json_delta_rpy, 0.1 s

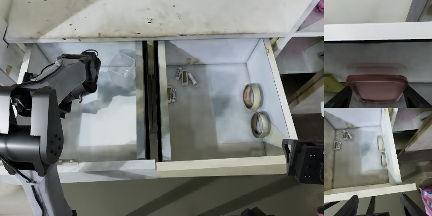R 169 -292 292, 65 -7 -76, -8 -100 2, 65. L 376 348 84, -3 86 -51, 100 3 -2, 79. Camera 53 1 728, 42 -3 -91, -2 -100 2

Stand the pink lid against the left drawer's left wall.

{"right": {"grip": 0.72}, "left": {"position": {"x": 0.3, "y": 0.0, "z": -0.1}, "rotation": {"roll": 0.3, "pitch": -0.2, "yaw": -0.2}, "grip": 0.42}}
